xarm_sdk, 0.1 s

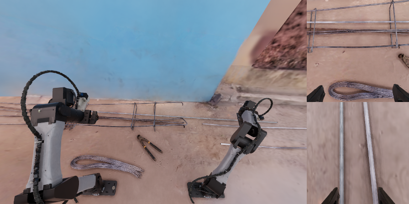R 431 -706 49, 16 -56 -81, -97 6 -23, 56. L 277 351 300, 48 1 -88, -2 -100 -2, 93. Camera -53 12 828, 65 -1 -76, 2 -100 2
right.set_servo_cartesian([430.6, -706.5, 49.2, -164.2, -32.4, -102.3])
right.set_gripper_position(508)
left.set_servo_cartesian([277.4, 350.6, 299.7, -178.6, -28.7, -1.9])
left.set_gripper_position(850)

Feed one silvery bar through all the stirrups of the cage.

right.set_servo_cartesian([416.6, -778.9, 46.0, -172.8, -39.8, -94.7])
right.set_gripper_position(513)
left.set_servo_cartesian([277.3, 350.6, 299.8, -178.6, -28.7, -1.9])
